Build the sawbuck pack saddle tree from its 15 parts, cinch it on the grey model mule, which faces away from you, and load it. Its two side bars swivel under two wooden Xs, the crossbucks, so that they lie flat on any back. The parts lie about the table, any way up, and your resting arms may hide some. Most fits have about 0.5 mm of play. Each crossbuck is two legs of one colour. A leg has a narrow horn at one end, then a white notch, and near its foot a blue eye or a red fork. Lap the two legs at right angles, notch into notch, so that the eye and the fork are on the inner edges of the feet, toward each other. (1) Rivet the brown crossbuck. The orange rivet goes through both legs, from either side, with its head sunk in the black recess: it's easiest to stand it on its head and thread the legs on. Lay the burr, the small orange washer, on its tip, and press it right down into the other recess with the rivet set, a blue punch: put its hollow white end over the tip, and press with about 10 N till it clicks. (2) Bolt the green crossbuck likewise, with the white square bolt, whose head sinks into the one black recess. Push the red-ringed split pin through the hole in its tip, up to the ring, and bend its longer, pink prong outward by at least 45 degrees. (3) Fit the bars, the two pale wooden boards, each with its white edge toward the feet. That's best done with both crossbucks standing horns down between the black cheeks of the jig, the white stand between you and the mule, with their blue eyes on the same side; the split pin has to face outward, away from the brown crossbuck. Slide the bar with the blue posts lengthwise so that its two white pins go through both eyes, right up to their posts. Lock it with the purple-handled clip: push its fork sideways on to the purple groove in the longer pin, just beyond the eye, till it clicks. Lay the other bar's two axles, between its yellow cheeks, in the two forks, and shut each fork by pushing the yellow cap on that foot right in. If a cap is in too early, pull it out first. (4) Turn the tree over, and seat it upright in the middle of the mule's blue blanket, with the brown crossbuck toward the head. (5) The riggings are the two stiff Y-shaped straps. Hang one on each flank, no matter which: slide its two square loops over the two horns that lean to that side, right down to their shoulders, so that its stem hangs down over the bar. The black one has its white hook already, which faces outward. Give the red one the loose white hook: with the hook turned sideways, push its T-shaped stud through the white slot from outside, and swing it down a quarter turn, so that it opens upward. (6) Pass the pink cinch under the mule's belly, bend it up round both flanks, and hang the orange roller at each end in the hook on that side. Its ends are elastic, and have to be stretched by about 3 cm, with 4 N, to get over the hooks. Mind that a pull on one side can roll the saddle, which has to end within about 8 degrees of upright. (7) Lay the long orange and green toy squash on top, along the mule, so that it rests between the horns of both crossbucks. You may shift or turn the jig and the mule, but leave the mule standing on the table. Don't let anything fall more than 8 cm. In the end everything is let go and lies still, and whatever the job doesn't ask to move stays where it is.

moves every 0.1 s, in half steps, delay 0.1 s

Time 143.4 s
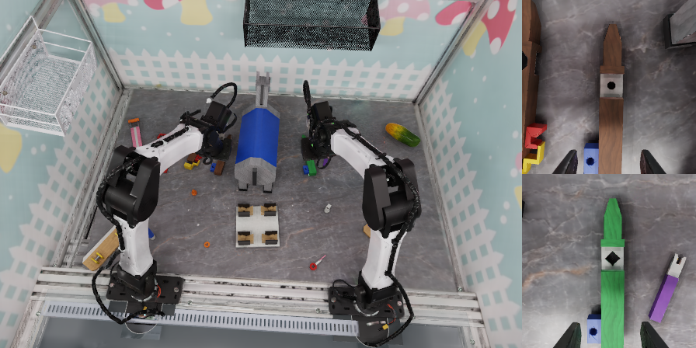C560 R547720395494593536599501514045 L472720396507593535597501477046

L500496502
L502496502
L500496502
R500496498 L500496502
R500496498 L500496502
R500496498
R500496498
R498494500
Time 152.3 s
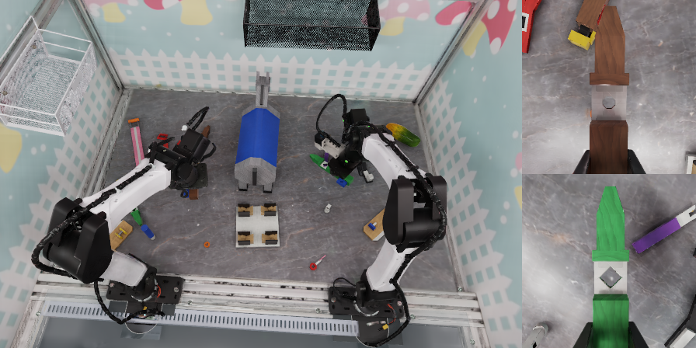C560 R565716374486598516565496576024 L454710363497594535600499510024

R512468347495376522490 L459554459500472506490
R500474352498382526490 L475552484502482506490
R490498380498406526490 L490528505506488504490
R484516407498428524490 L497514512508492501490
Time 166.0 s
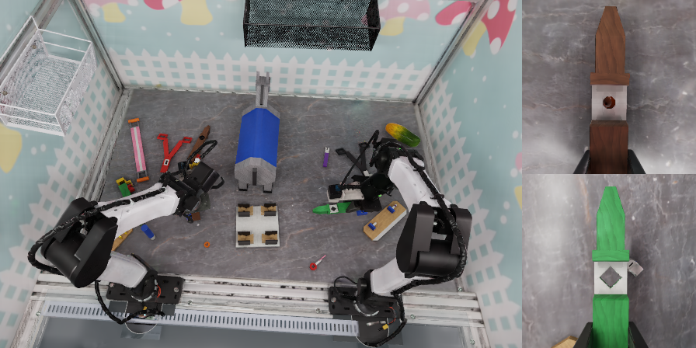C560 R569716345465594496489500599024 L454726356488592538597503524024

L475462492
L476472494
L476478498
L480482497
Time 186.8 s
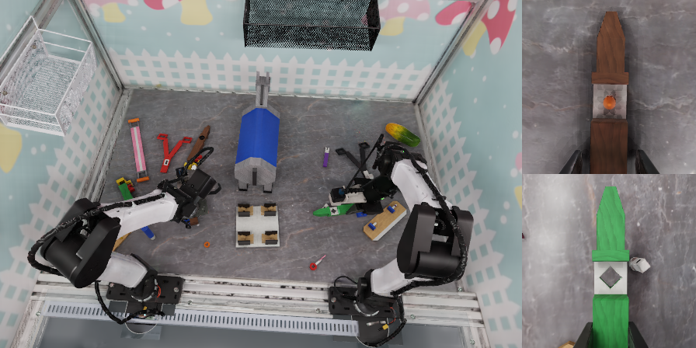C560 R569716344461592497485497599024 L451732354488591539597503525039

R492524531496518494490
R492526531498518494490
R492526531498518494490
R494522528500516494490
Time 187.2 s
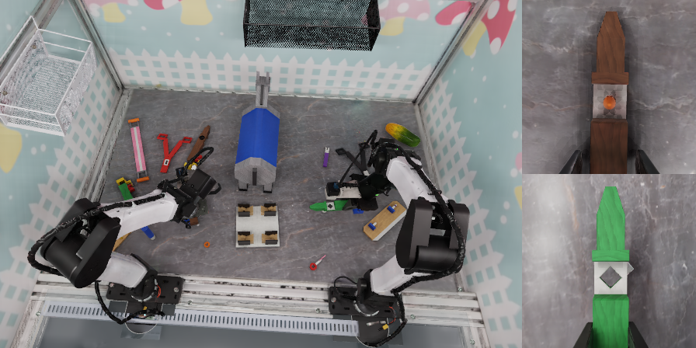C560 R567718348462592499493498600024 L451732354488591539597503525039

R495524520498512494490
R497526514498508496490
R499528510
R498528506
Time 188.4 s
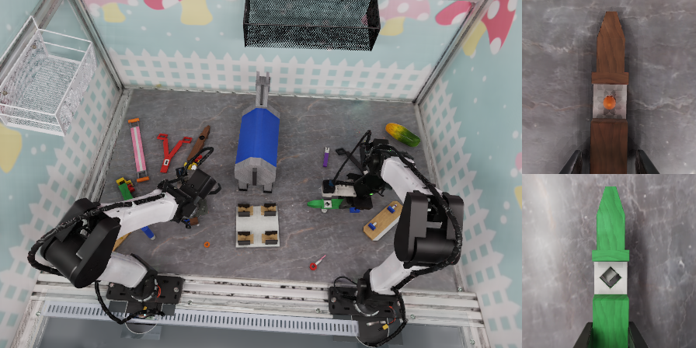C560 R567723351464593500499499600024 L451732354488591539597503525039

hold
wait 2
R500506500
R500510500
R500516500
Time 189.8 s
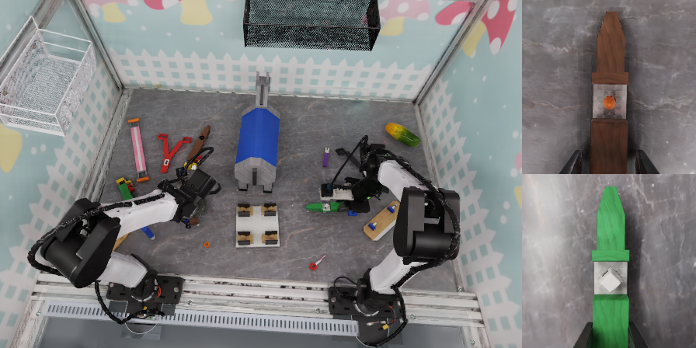C560 R567729351464593500499500600024 L451732354488591539597503525039

R500514502
R500516502
R500514502502498500490
R500514502
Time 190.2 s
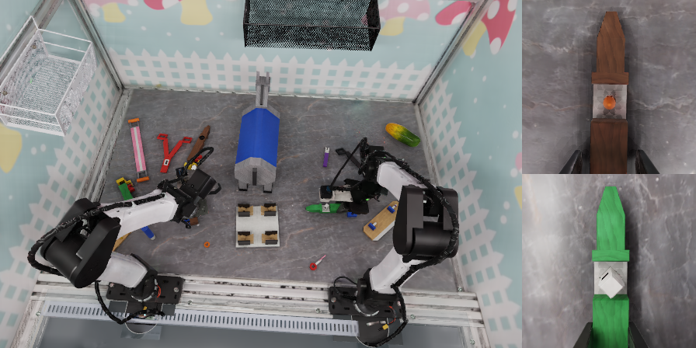C560 R567731350464593500499500600024 L451732354488591539597503525039

R500514504
R500510504
R500510502
R502508500
R502508500
R502508500
R502508500
R502508500
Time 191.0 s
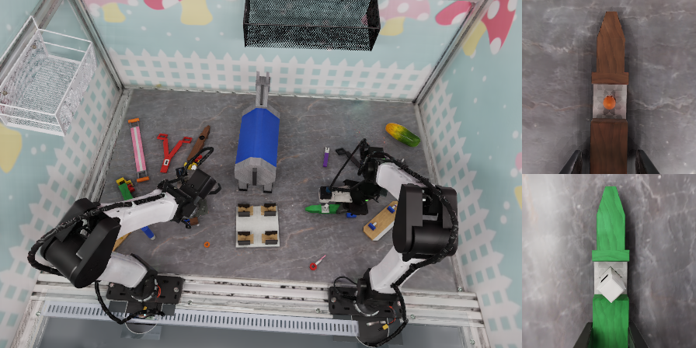C560 R566732351464593500499500600024 L451732354488591539597503525039

R500500500500500500490
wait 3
L500488500
L500474500
L482450499496496500500
L464430496492492503500
L421430481480482503500
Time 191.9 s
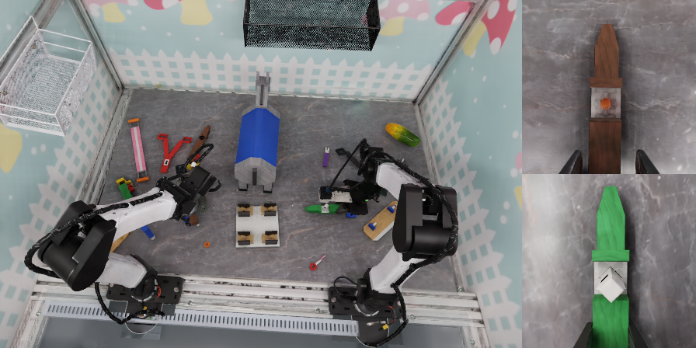C560 R566732351464593500499500600024 L451727355488591540597502526039

L383444466466474506500
L354462446446472500500
L349470432429476491500
L361476429420484471500
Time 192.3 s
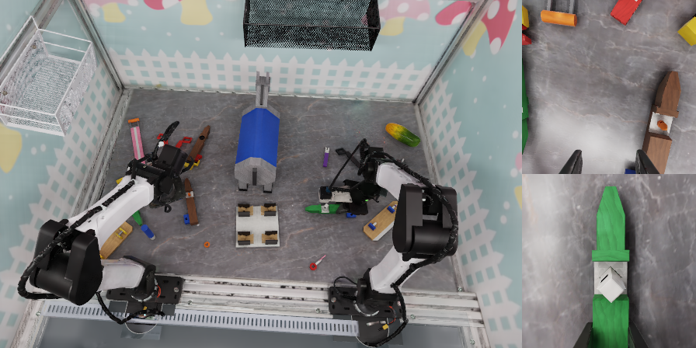C560 R566732351464593500499500600024 L432716356481594527590505544039

L381484428417494453500
L425510433430504447500
L464526438446510445500
L507532449467516458500
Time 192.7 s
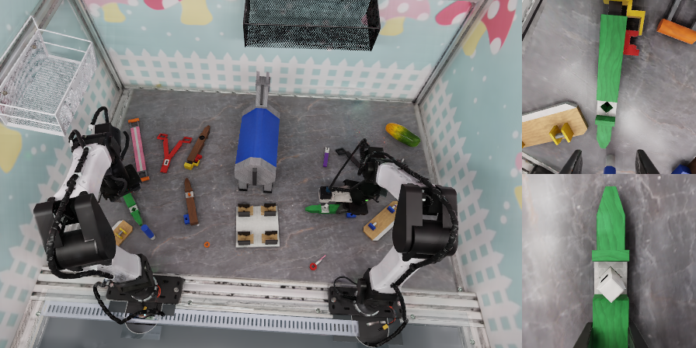C560 R566732351464593500499500600024 L407713351494600494582508556039

L522530464480514471500
L522518476491510481500
L520514477491504487500
L516514477491502489500
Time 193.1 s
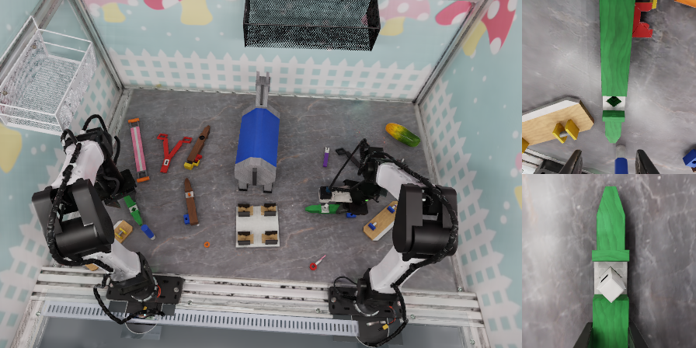C560 R566732351464593500499500600024 L407716349504599486587504550039

L514512477489500489500
L515512479491500489500
L515512479491500489500
L513510479491500491500
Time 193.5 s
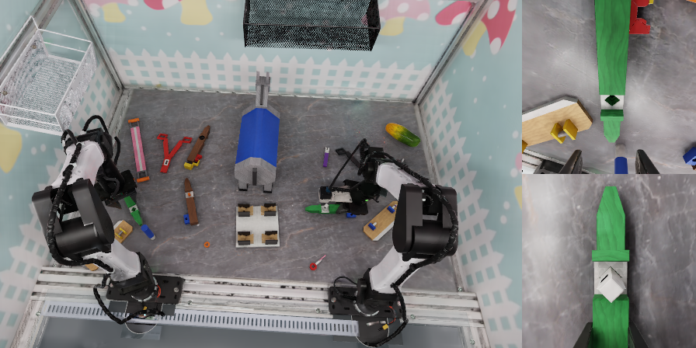C560 R566732351464593500499500600024 L408717348505599486587502549039

L509506483492498495500
L505502490494500496500
L503500492
L502500494
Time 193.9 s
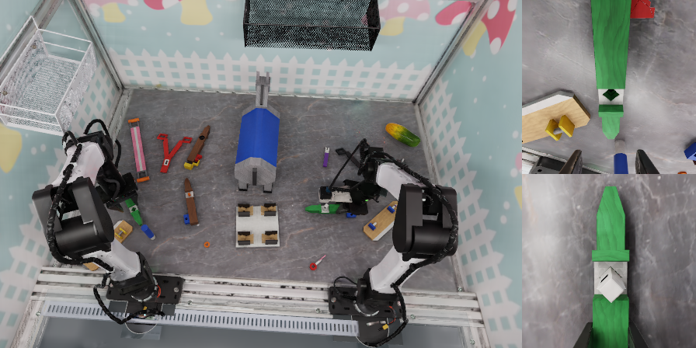C560 R566732351464593500499500600024 L409718347509598483587501549039

hold
hold
hold
hold
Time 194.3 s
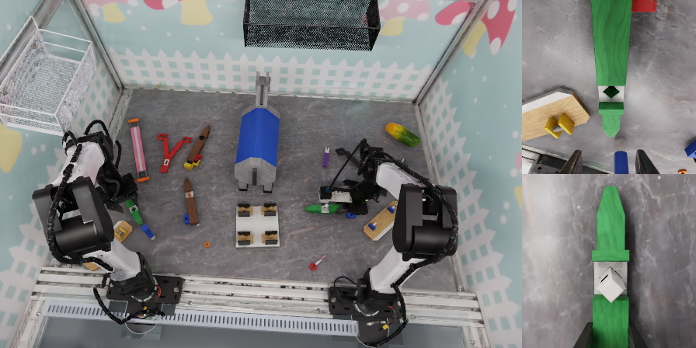C560 R566732351464593500499500600024 L409718346509598482587501549039

L504510496502498500500
L507518491
L509532491504496500500
L508534501508496501500
L507530510512494503500
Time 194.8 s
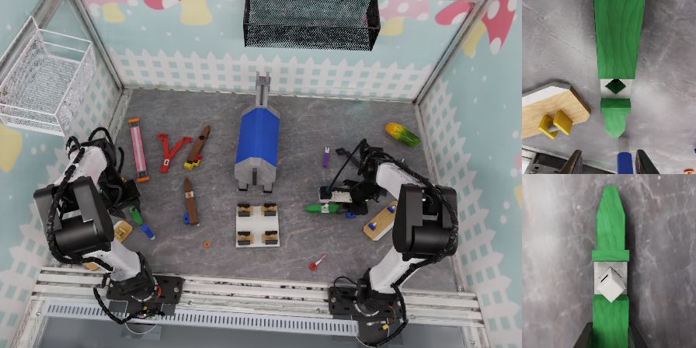C560 R566732351464593500499500600024 L411722342511597477587502549039

L503524518512496505500
L499520522514496505500
L498518524512496505500
L497518522510498503500
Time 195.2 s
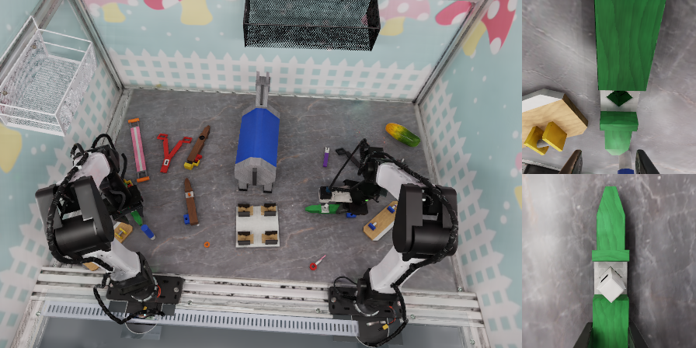C560 R566732351464593500499500600024 L411727341511597478586502551039

L499514520510498503500
L499518518508498503500
L501520516506498502500
L499516516506498502500
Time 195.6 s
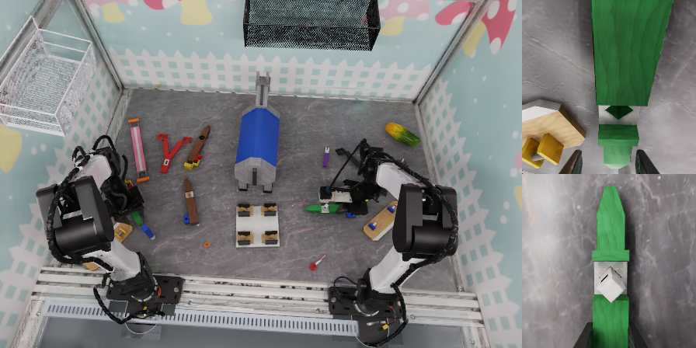C560 R566732351464593500499500600024 L411729341510598480586501551039

L499512516506500502500
L499506516506500502500
L501504516506500502500
L501504514
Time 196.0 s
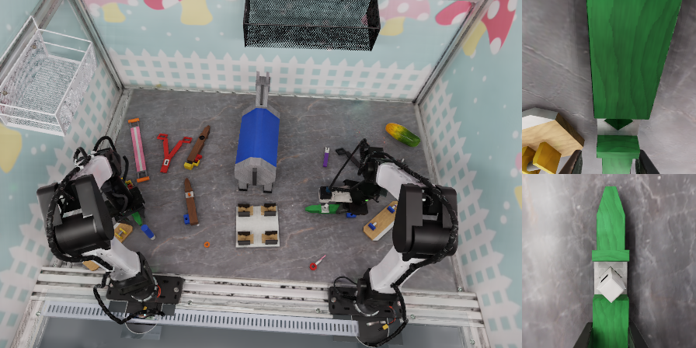C560 R566732351464593500499500600024 L411731342510598481586501551039

L501502514
L501502510
L503502508
L502500504
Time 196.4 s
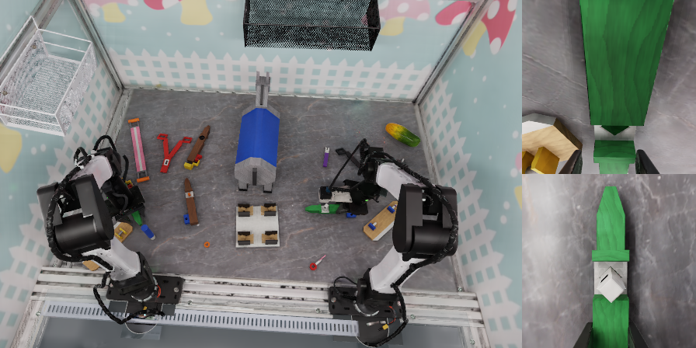C560 R566732351464593500499500600024 L411731343510598483586500551039

hold
hold
hold
L500500500500500500461
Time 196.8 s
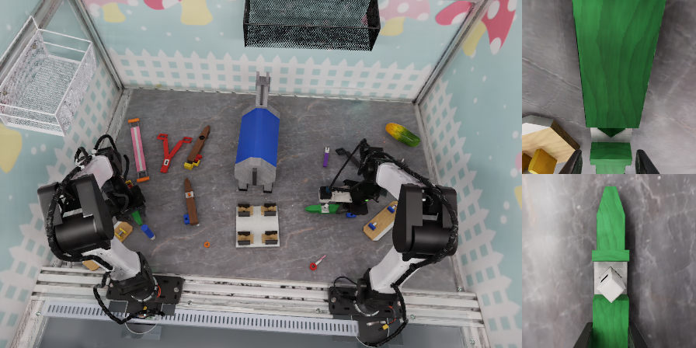C560 R566732351464593500499500600024 L411731343510598483586500552039

L500500500500500500461
L500500500500500500478
L500500500500500500478
L500500500500500500478
hold
R500500500500500500516 L500486500
R500500500500500500516 L500474500
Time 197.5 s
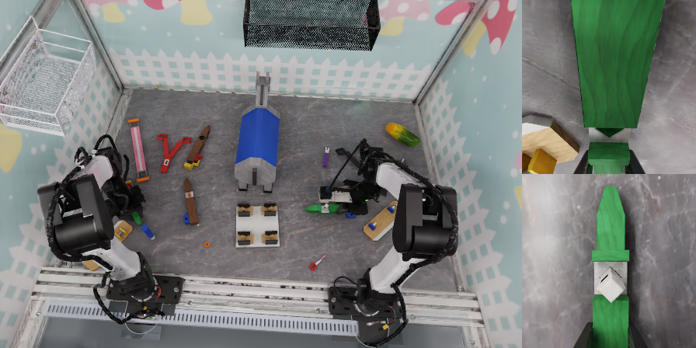C560 R566732351464593500499500600024 L411731343510598483586500552023

R500486500500500500514 L505448508504504500490
R500470500 L507424520510510499490
R492432497498512504505 L526424558532528498490
R484396495497522508505 L544436587548544497490
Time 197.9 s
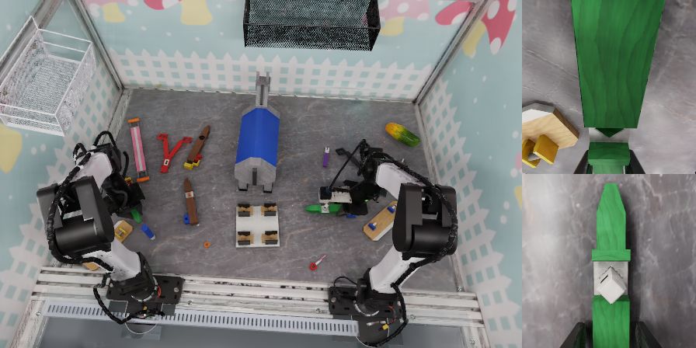C560 R566733350464593499499500600039 L412726345510598485587499550023

R465358488489550521521 L572456613566564494490
R446340476480572531519 L586464641580576493490
R424340471463592547521 L600454652592584492490
R408346472452602555511 L612444649596586492490
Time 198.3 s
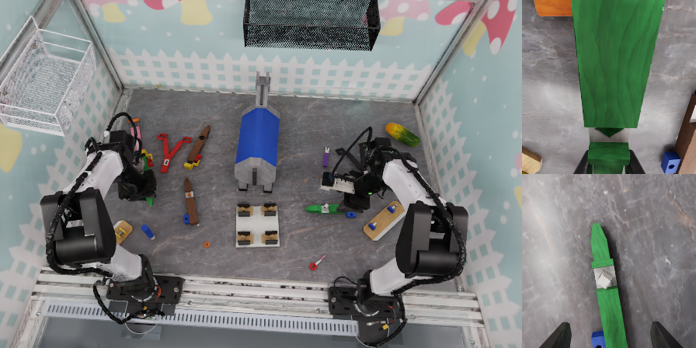C560 R563715350459591506521503598063 L424721359512599507597486520023

R395352493438604562506 L624426638600588493490
R388356510430602565500 L631410631606588493490
R385352518420596567500 L628398620612584492481
R383352518414592570500 L626388614616582492484
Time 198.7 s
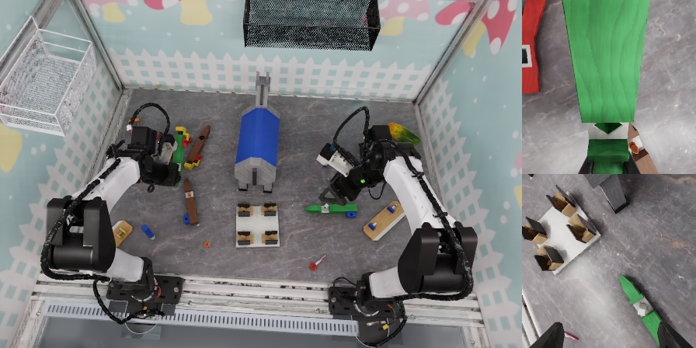C560 R549696350442581509558534574071 L443717373527590535594483471018

R381356512402582569500 L615378601624578494484
R380358508396574567500 L610366593632576495484
R371364519394564561500 L605350569638572497490
R365372525392554557500 L602332551644570496490
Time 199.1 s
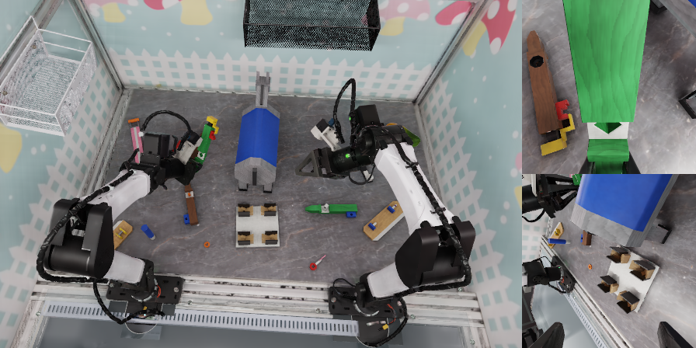C560 R531678354424565505564573525071 L459712381547568556576500435018

R356388532399542551500 L598318521650568498490
R356400534405534546500 L592308496654564498490
R371422525428524537500 L582310468652558500490
R389434515450516529500 L571308449652552498490
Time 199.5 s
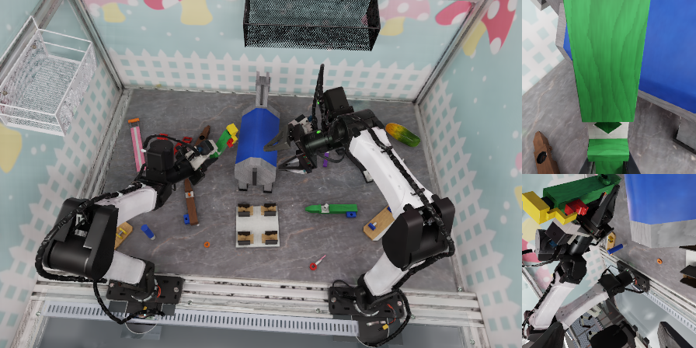C560 R509669358413550493549582471071 L473701382568536564552538424018

R421444511474510524500 L551328448632540497490
R443448510491506521500 L535348452612530494490
R467450510503504518500 L520380467582518494490
R480454507507502516500 L511408479558512494490
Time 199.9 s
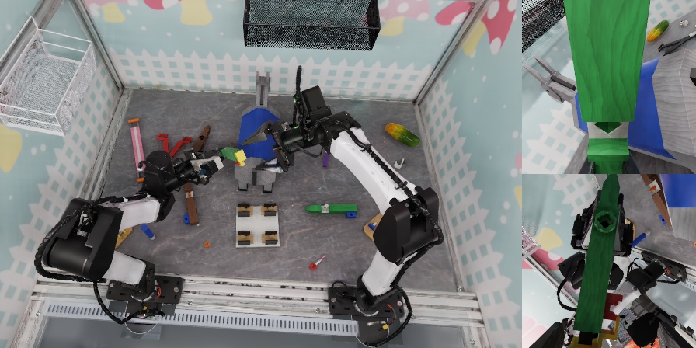C560 R497668359410543491542577452071 L481687375581506559538571441018

R490460505509500513500 L505428488540506495490
R494464502509498511500 L501440492532504496490
R494464500509496511500 L500446494528502494490
R494464500511496509500 L500446494526502494490
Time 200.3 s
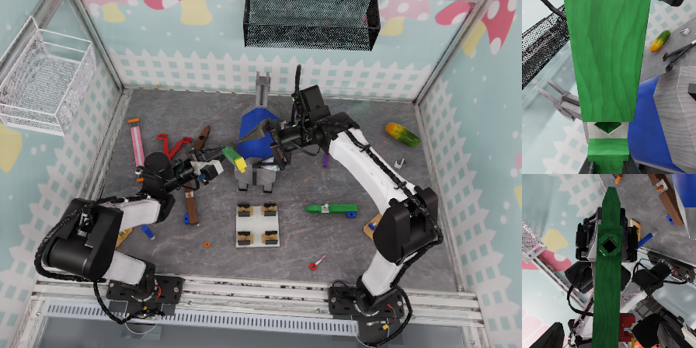C560 R496667360409542492540577451071 L482683373583500556536577447018

R496466498511496509500 L500450496524500494490
R496468498509498507500 L498460498520500495490
R498472498509498507500 L498468498514500497490
R500476498506498506500 L498478500508498497490
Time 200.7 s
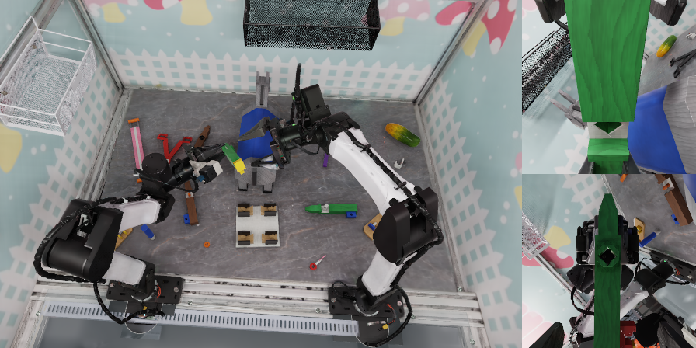C560 R495665361408539492538579452071 L482679373583494555537580453018

R500482496 L500486502
R502486496 L500494504
R502492496 L500500504
R502496498 L500502504
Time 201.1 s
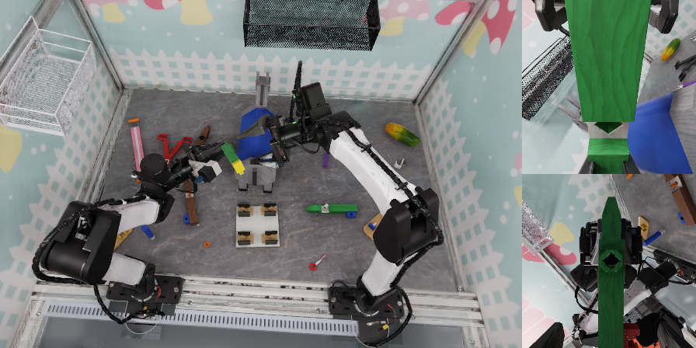C560 R495663361408538492537581454071 L482677372583492555537582456018

L500502504
L500502504
L500504504
L500504502
